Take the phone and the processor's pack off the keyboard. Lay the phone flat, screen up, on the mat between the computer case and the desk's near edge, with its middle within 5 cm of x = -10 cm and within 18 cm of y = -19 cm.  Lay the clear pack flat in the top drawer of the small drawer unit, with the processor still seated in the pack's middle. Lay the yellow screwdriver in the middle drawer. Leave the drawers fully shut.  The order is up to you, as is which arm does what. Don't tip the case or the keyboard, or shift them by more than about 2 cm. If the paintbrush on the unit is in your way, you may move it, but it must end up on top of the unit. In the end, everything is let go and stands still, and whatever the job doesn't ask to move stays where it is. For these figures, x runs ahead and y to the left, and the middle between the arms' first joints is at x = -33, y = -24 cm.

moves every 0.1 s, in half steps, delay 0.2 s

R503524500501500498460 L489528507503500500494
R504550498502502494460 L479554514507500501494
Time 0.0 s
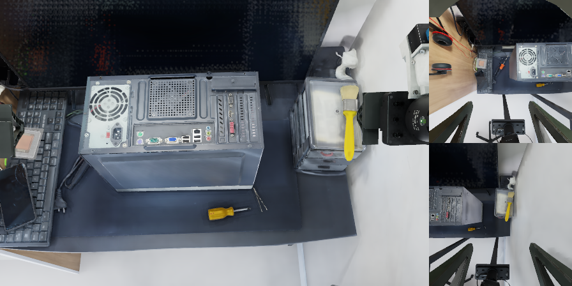C568 R566625312498587549600499505092 L419624306498588548600501503092

R504566495502502491471 L473572512507500501500
R503542492502502494490 L486544502507504501500
R501540493503502492495 L488538503510504500500
R502546497506502492500 L481542511514506501500
R502562494505502491500 L477560510513504500500
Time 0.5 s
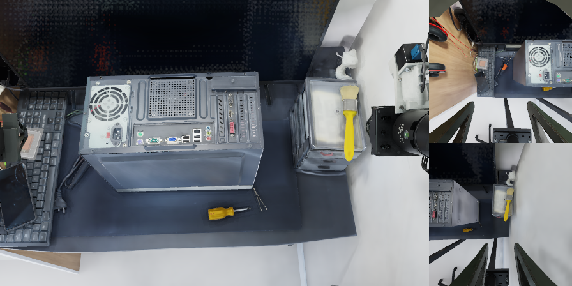C568 R567635312501587549600496504043 L414637309496587550600502504087

R502544494502502494500 L488544506507506498500
R501544493501502493500 L491542505510506497500
R501548498505502491500 L483544515516506499500
R501562496505502491500 L477562513513504500500
R502544494502502494500 L488544506507506498500
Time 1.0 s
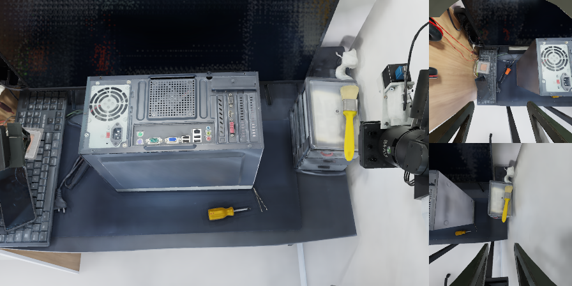C568 R568648312506586551600491503043 L408650313495583556600503504087

R502544494502504494500 L489542507508506499500
R503548500506504492500 L482550516513506500500
R502562494505502491500 L478570516510504497500
R502544494501502493500 L488554509505506496500
R502544494503502492500 L487554510505506496500
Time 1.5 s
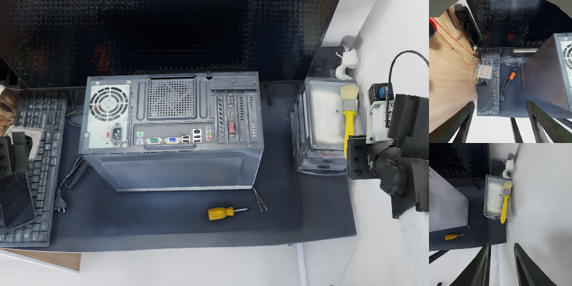C568 R569659312511585552599487502043 L404661315494579561600504504087

R503548502506502492500 L482554516510506497500
R504564495505502491500 L477572517510504497500
R502546494502502494500 L488556509504506495500
R501546496502502494500 L488554509504506495500
R500548503508502493500 L480552520510506497500
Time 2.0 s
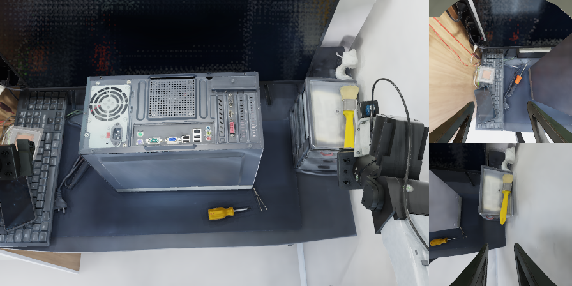C568 R570671311515583553598482501043 L399675318494576565600504504087

R501564498508502493500 L476570522510504497500
R502548494 L488556509504506495500
R501548496502500497500 L487554510505506496500
R501554506508500496500 L478552521511506499500
R499574502505498496500 L474570523510504497500
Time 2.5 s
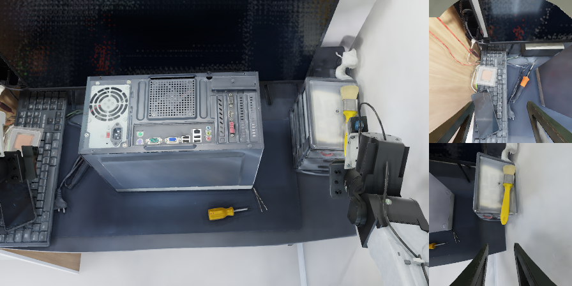C568 R570681312519579558598478498043 L394688322494573568600504504087

R498560493 L488558509502504494500
R498556496500498497500 L487554510504506495500
R498556506510496497500 L476550524510506497500
R498568503508496496500 L472562526510504497500
R497562490 L481546521505504496500
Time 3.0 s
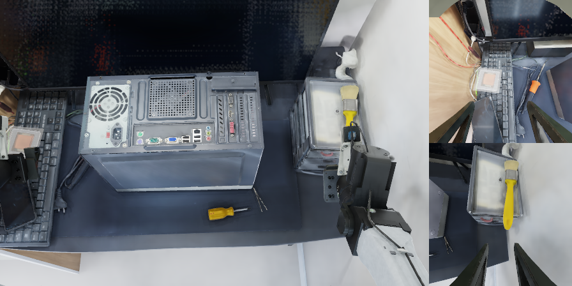C568 R571691314520575564597477497043 L389700326494570572600505504087

R496550492498496499500 L478526526508506499500
R497538500504494498500 L471512534513506503500
R496540499504494498500 L469512537513504503500
R496540495 L474510530512504501500
R496532495498494499500 L478506528512504501500
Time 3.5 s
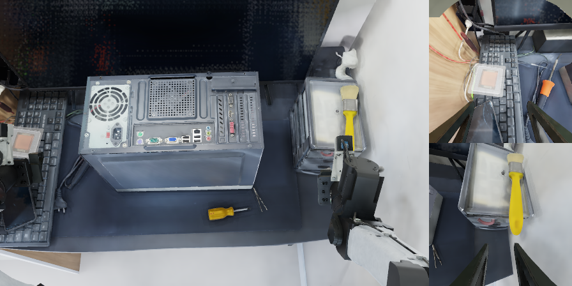C568 R571702315520570569597476496043 L385712328496569572600503503087

R495524496 L476500527510504503500
R495522496500496500500 L479498527509504502500
R497520498 L479496527510504503500
R495522496500496500500 L478496526510504503500
R497520498 L479500524510504503500
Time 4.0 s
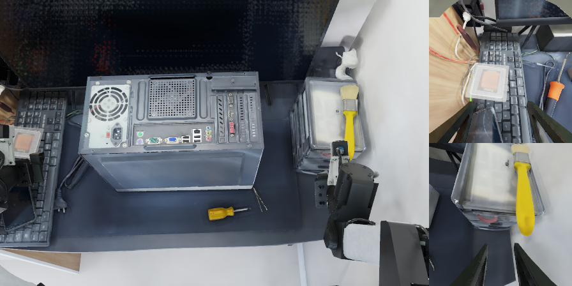C568 R571706316520569570597476497043 L384716330496568573600503503087

R496516495 L480496522509504502500
R496510495 L484490521509504502500
R497504498 L485484519509504502500
R497504498 L487484517509504502500
R497504498 L487484517509502502500
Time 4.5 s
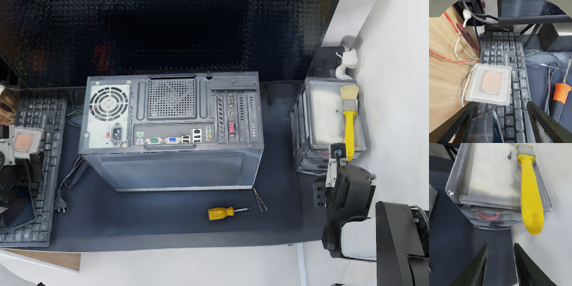C568 R571709316520569570597476497043 L383718331496567574600503503087

R497504498 L487484517508502503500
L489488514506502502500
L494494508
L496498505
hold
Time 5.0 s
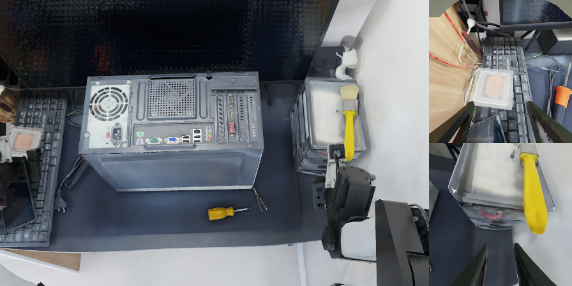C568 R570709315519569570597476498043 L381716333496564576600503502087

hold
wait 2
R503516515510498500500 L489510514
R504530528517496501500 L480520525
R501546516507494501500 L480522525
R497544510502494501500 L485520519
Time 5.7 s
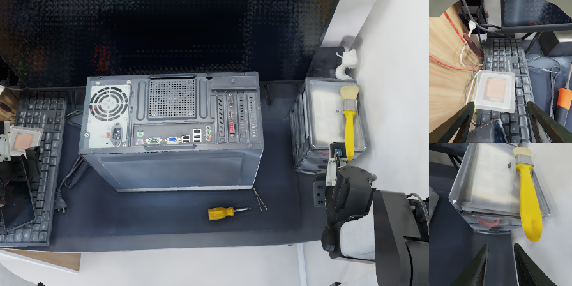C568 R571709319519562576597475496043 L379718335496564577600504502087

R497526520504494501500 L491516515
R499518527507494501500 L495514514
R500510533508496499500 L497514510
R501506528507496501500 L499510507
R499502527 L502510507
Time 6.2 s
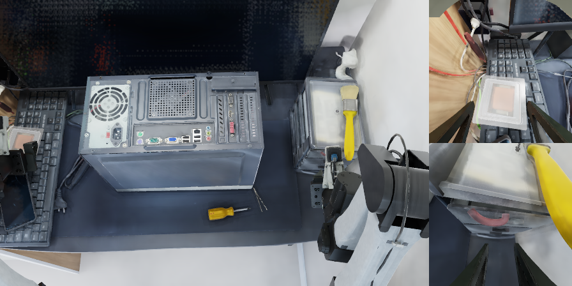C568 R571716320516561577597476498043 L376720339496563577600504502087

R499498530 L505510506
R500496533 L507512508
R499500530 L507514508
R498500522 L504510505
R498500519 L506508502
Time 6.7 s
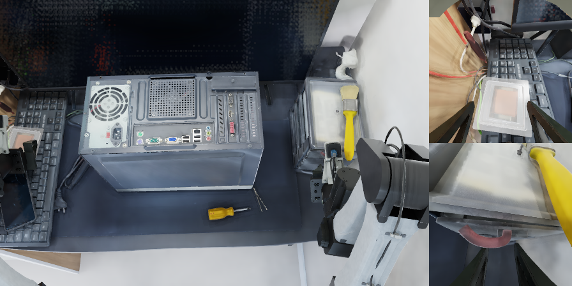C568 R571717324516559579597476499043 L375722340496563577600504502087

R497500513 L506504502
R497500513 L506504502
R499500512 L506504502
R499500512 L506504502
R500500510 L506504502
R498500506 L504504501
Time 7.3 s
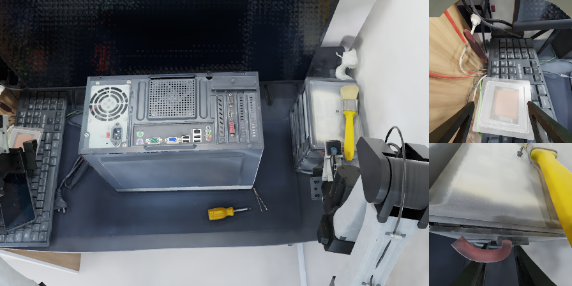C568 R571717326516559579597476499043 L375722341496563577600504502087

L503504500
hold
hold
hold
hold
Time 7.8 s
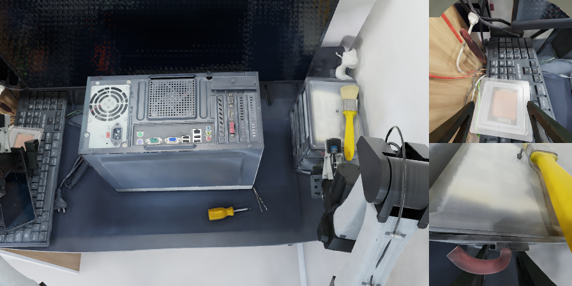C568 R572717327516559579597476499043 L376723341496564577600504502087

R497500500500500500480 L501500498500502500475
R497500500500500500480 L501500498500502500475
R497500500500502500491 L500500500500502500487
R497500500500502500493 L500500500500502500491
R499500489496502499493 L509500505500500500491
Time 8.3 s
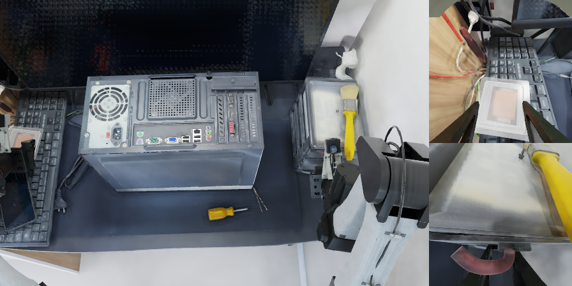C568 R571717327515559579597476499030 L376723341496564577600504503071

R500500477490502500493 L520500510500500500491
R499498466487502500490 L526500515
R499496459487504500490 L529500518501496498490
R500496452487504500490 L525500514501494498490
R500496452487504500490 L523502510500492497490
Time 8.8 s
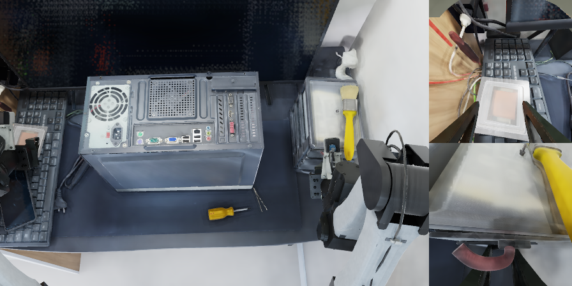C568 R571717325516562577597476499030 L378723343496564577600504501071

R500496452484506501490 L525504507497492498490
R498498453484506501504 L525504507498492499490
R500496452486506502500 L527504508498492499490
R500496452488506503490 L526504505498492499490
R500496452488506503490 L526508502497492498490
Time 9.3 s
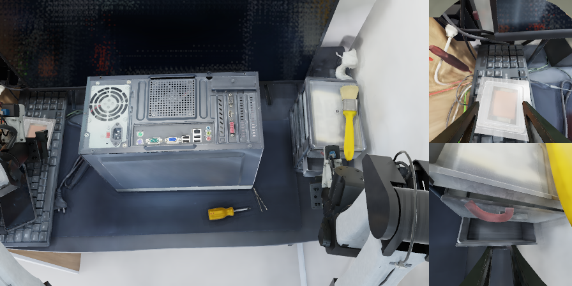C568 R571717317518570569597475500030 L384722348495563577600504503071

R500496454488506503490 L524508501497492498490
R499496456488508503490 L524508501497492498490
R499496456488508503490 L525506504497492498490
R498494458490508503490 L523506503498492499490
R498494463492508504490 L520506503498492499490
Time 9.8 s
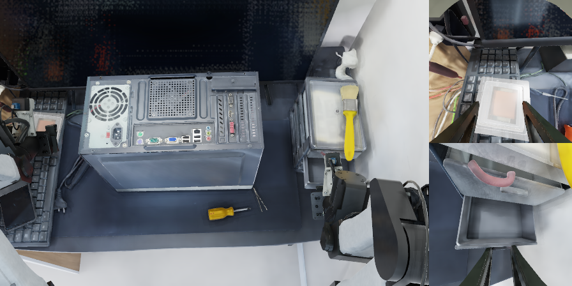C568 R571717309520577560597474501030 L389722351494564577600504505071

R500496467493506502504 L514506501498492499490
R501498476498506503500 L508506496498494499490
R498498476498506503490 L505504496
R498500473495506504490 L507502501
R499498472493506502490 L512502501
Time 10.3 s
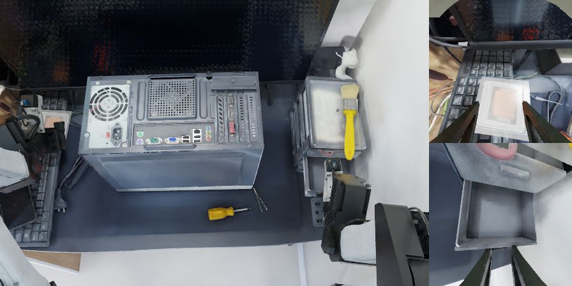C568 R571716305521581555597475501030 L393722353493564576600504506071

R499498472495506504504 L512502504500494500490
R499498479498506503500 L506500502
R499500484500506503490
R500500487 L496498499
R500500487500504503504 L497498498
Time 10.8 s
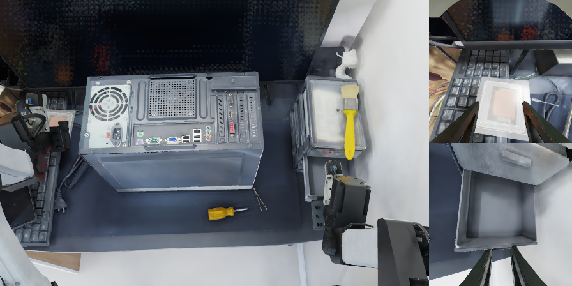C568 R570716302521583552597475501030 L395723354492565576600504507071

R500500487 L497498498
R500500487500504503490 L500498497
R500500490 L501500496
R501500493 L501502496
R501500496500502503504 L501500496
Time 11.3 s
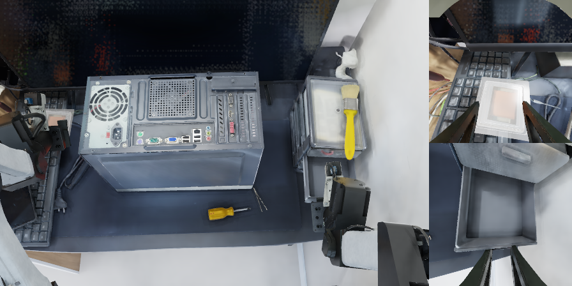C568 R570716301521583551597475500030 L394722354490564576599504509071

L501502496
R501500498500502500490 L502502494
L502500497
hold
R503500500500500500504
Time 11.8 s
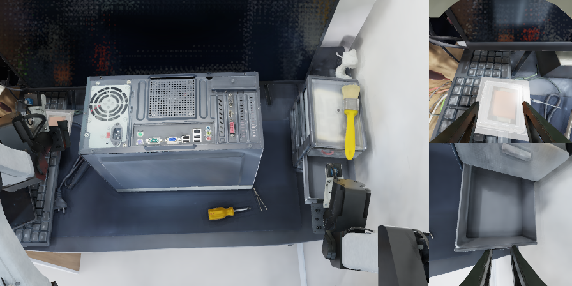C568 R570716300521583551597476500030 L394723354490564576599504510071

hold
R502500501500500500514 L500494500500502500514
R502500501500500500510 L500490500500502500510
R489484484496496505505 L500474497500502500506
R479470466493492512500 L499460494
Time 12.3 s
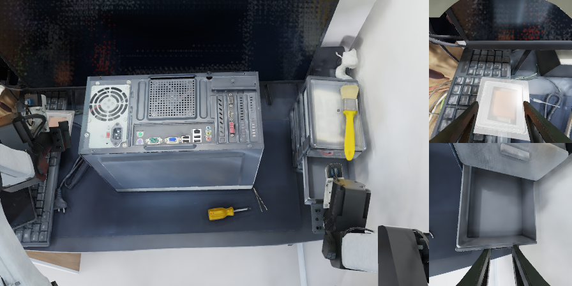C568 R570716300521584551597477499038 L395723353490564576599504510077

R464464485500480510500 L495430484
R452472503505468506500 L491408475508502503500
R456492504502466501500 L494416478509502502500
R449494504501458498500 L489436479504502501500
R443496499501450496500 L490454474499504502500
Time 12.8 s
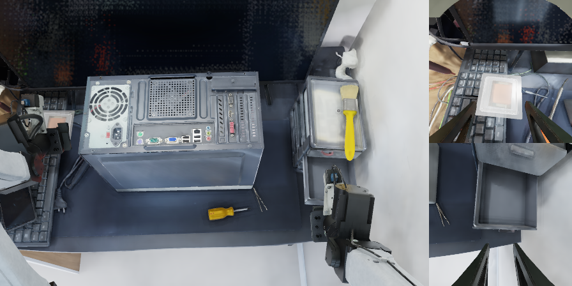C568 R566712295514586549598482505040 L396716349491566574600503509081

R436496498502444494500 L492458471497504500500
R433498498501442493500 L491452475500506503500
R434500497499442492500 L490448477500506503500
R434498497501442493500 L490452474498506503500
R434498500501442493500 L491454473495508504500
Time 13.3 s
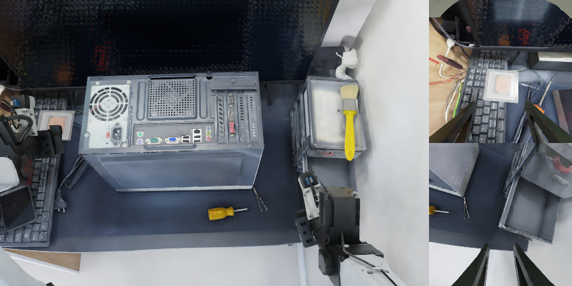C568 R555711295501585552593480531040 L396709343492569572600502510081

R433500501502440494500 L492458471493508502500
R432502503503440492500 L492458471493508502500
R429500506505440494500 L492458474493508502500
R428502508505440494500 L491456475493508502500
R429502513506440495500 L490456480495508504500
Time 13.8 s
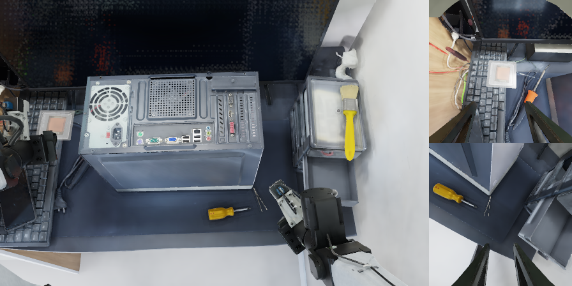C568 R543712293485586548575478562040 L396704334495577564600501507081

R427502516506440495500 L487452485496508505500
R425502518508440496500 L483448489498510506500
R424506517508440496500 L481446492498510506500
R424510517508438496500 L478442498499508507500
R423514514508438496500 L480442497499508507500
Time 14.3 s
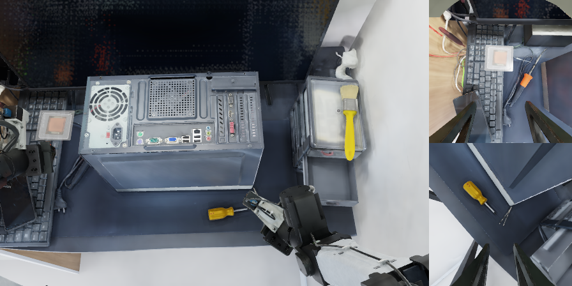C568 R533715293474587542553476581040 L397703326498584553600499505081

R423516514508438496500 L480442497499508507500
R427516512507440498500 L477444497499508507500
R433514511508446499500 L474448500502506507500
R440510512508452499500 L475452503504506508500
R454504510507464501500 L478458508507504508500
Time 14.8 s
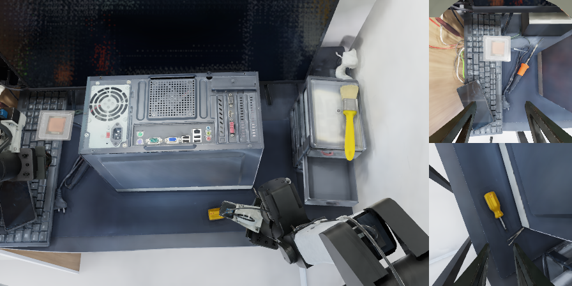C568 R520720294464588532521475594040 L398698320502590545600497501081

R459502511507470501500 L479458511507504508500
R461504508506472502500 L478458508505504506500
R461506508506472502500 L478458508504504508500
R461504508506472502500 L476458512505502509500
R460504509506472502500 L476458512507502508500
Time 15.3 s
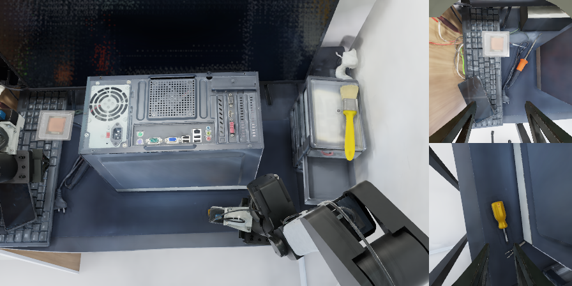C568 R516722294461588527508474596040 L398697317503591541600497499081

R460504509506472502500 L477460510507502508500
R467504507504476501500 L477462510507502508500
R472502506504480501500 L477462513507502508500
R476500504503484502500 L478464516509502507500
R480502502503486502500 L477464517509502507500
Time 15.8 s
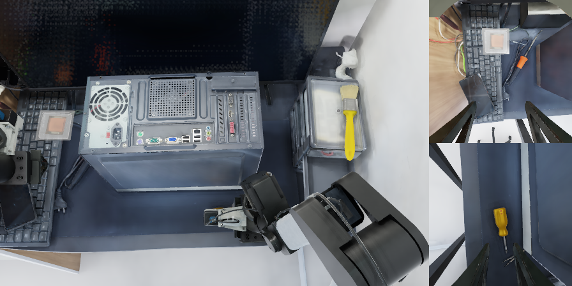C568 R512723295459588525499472596040 L398696316503592539600497499081

R480502502502486501500 L479466517509502507500
R482502501502488501500 L479466517509502507500
R485498503503490502500 L483470515508502506500
R492500501502494501500 L489482507
R494500501 L496494502
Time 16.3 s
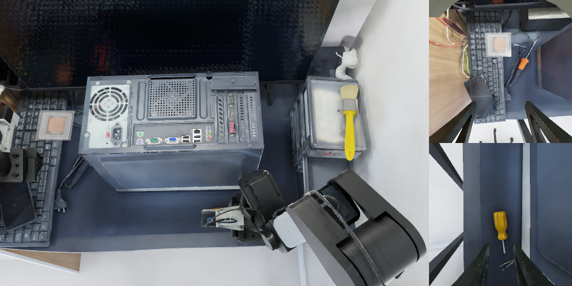C568 R511723295458587524495472596040 L396693318501591541600499498081

R496498502
R498498503
hold
hold
hold
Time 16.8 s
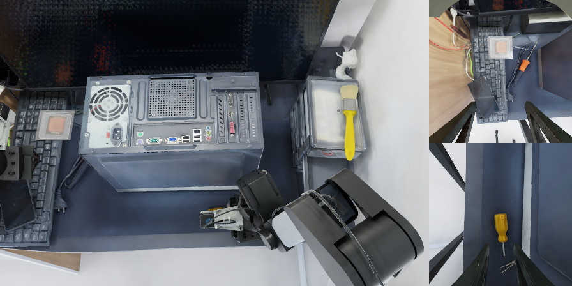C568 R510723295457587523493471596040 L395691318500591542600501498081

hold
R491516505
R483530509500502503500
R482536507
R489534501494504501500
R489526504496504502500
R491522505497506500500
R492520501497504500500
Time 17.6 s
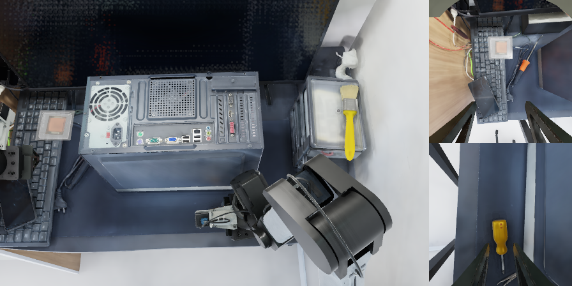C568 R506729297455586524492470595040 L395691318500591542600501498081

R494516501497504500500
R499516502497506500500
R496516502497506500500
R496518502496506499500
R498512499496504499500
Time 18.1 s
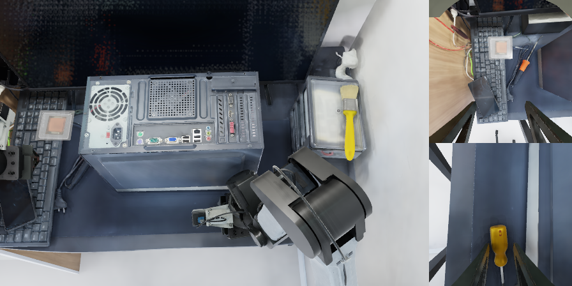C568 R504732298454586524493470595040 L395691318500591542600501498081

R501506498
R504504498
R504504498
R502504497
hold
hold
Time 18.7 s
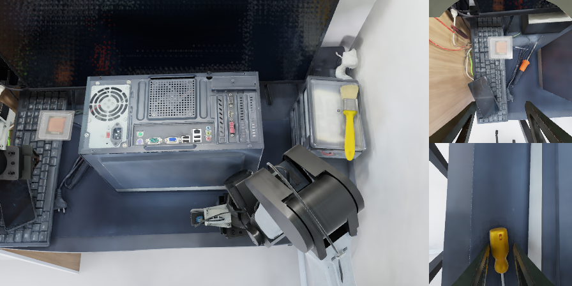C568 R504733298455586523493471595040 L395691318500591542600501498081

hold
hold
R502500501501500498474 L500502500500500500511
R503500500501500498474 L500502500500500500511
R503500500501500498485 L500502500500500500506
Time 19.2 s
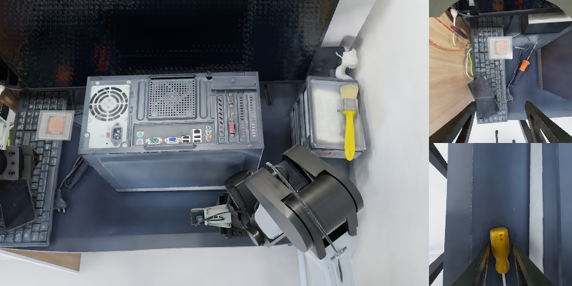C568 R504733298455586523494472596030 L395691318500591542600501498085

R502500501501500498485
R502500501501500498485
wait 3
R512480494 L496512489502494501500
R523460490 L489524479503488502500
R539438485501504498490 L489538461502482501500
R545424492504506501490 L495548448497478498500
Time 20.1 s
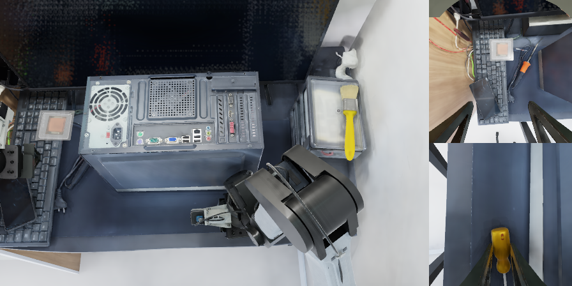C568 R505732296457587522494473596030 L393691320498589546600503499091

R557426501506514499490 L495542451497478500500
R566434506507518498490 L494536455497480500500
R566444506505520496490 L495532458497482500500
R569448506506520495490 L493530459499482502500
R572448505506522495490 L493530459498482503500
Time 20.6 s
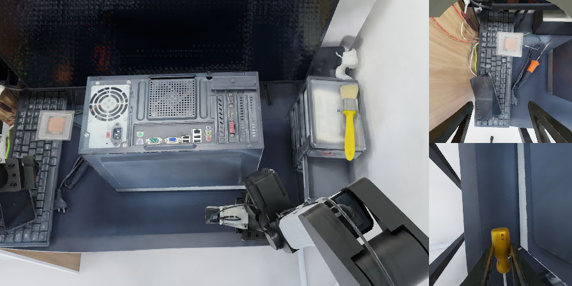C568 R515720295460588526502473596030 L391698314493588547600503509091

R572450505508522493490 L495532458496482502500
R574454509506522492490 L493532457496482502500
R577458512506524492490 L493534457496482502500
R575460515506524492490 L496534456496482502500
R576460523506524492490 L496536456497482500500
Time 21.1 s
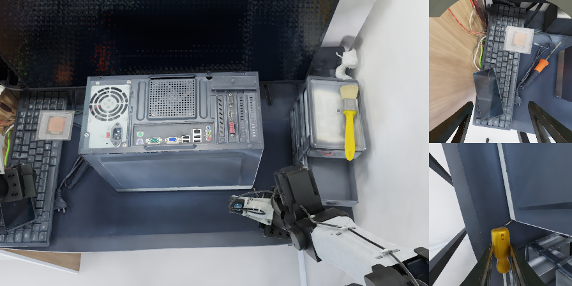C568 R530710296470589534518471594030 L388702310487586549598504518091

R577460532507524491490 L497538455496482499500
R574456542511522493490 L497538455494482498500
R573454549512522491490 L500542454493482499500
R574460548512522491490 L501546453493482499500
R571464545510520490490 L504550450492484497500
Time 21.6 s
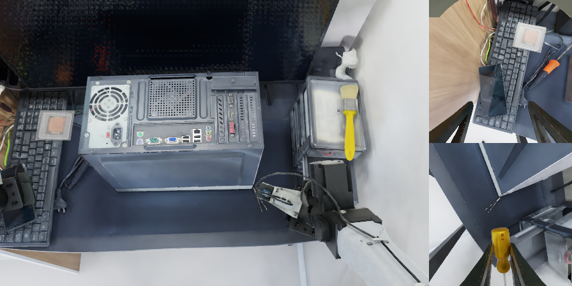C568 R546705299483591538535470589029 L385705306481584551596506527091

R550474534506514492490 L507544455491486495500
R542480528505510494490 L508538461491488495500
R540484523504510495490 L507534465491490495500
R542482525504510495490 L507536462491488495500
R534482524504510495490 L508534463491490495500
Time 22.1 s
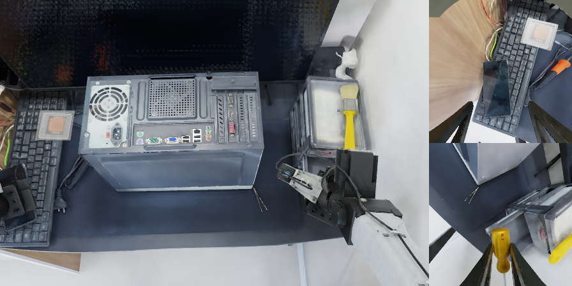C568 R557701305493590543545464582029 L383708303476583551594506534091

R530484521502508497490 L511534466491490495500
R528486516502506497490 L510530467492492497500
R526486515502506497490 L512530469492492497500
R523484516502506497490 L513530467491492495500
R522484517502506497490 L513530467491492495500
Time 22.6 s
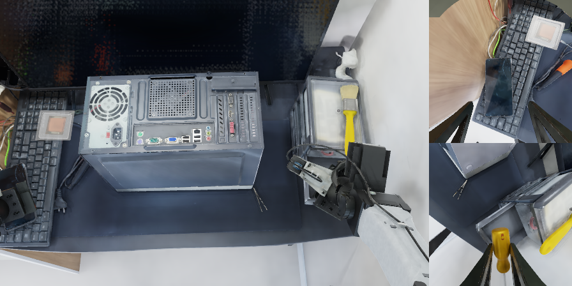C568 R563699308498590544550463579029 L382710301474582551593507537091

R522486517 L512530469490492497500
R519488512 L512528469490494497500
R513490510 L512526471491494495500
R508488509 L514524473491494495500
R508488509 L514524473491496495500
